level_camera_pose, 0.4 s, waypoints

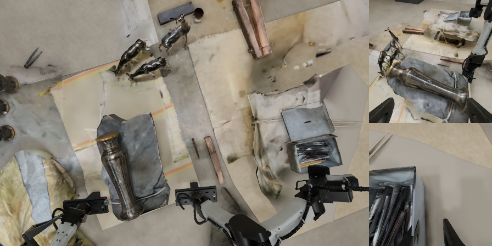R 611 768 -264, 69 71 14, 19 1 -98, 32. L -306 530 -348, 74 48 48, 54 1 -84, 93. Camera 849, 4 100 -8, 100 -4 0
R653692184569571514519501402032 L423633163574548548554501416093

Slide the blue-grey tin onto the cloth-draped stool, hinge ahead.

R643670182570570513518500402070 L423633163573548548555501416094
